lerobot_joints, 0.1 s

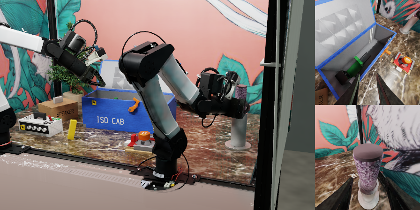R joints -29 62 17 35 -4 0, 309 -460 154, 88 -42 -23, -44 -90 -1, 70. L joints -38 73 55 -20 8 6, 301 68 194, 55 -56 -62, -71 -70 1, 38. Camera -973 -642 518, 90 34 -27, 35 -94 0
{"right_j1.pos": -29.0, "right_j2.pos": 62.3, "right_j3.pos": 17.2, "right_j4.pos": 35.3, "right_j5.pos": -3.5, "right_j6.pos": 0.0, "right_grip.pos": 75, "left_j1.pos": -38.2, "left_j2.pos": 73.0, "left_j3.pos": 54.5, "left_j4.pos": -19.6, "left_j5.pos": 8.3, "left_j6.pos": 6.2, "left_grip.pos": 40}

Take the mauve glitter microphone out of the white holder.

{"right_j1.pos": -28.9, "right_j2.pos": 65.9, "right_j3.pos": 19.6, "right_j4.pos": 38.7, "right_j5.pos": -4.0, "right_j6.pos": 0.0, "right_grip.pos": 75, "left_j1.pos": -38.2, "left_j2.pos": 73.0, "left_j3.pos": 54.5, "left_j4.pos": -19.6, "left_j5.pos": 8.3, "left_j6.pos": 6.2, "left_grip.pos": 42}
